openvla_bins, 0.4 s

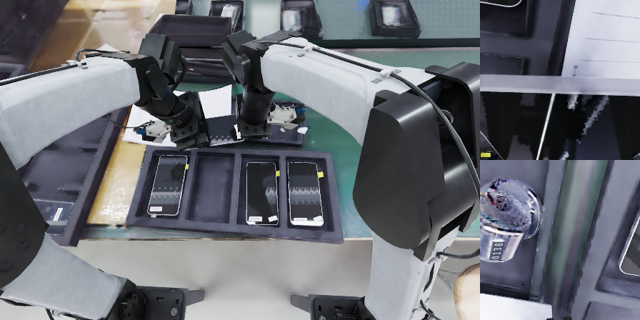R 22 -68 565, -8 34 94, 9 94 -34, 7. L -91 -72 559, 37 23 90, -20 -93 32, 76. Camera 551, -3 -48 -88

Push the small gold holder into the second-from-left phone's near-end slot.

126 129 127 128 127 128 0 128 127 128 128 128 128 165
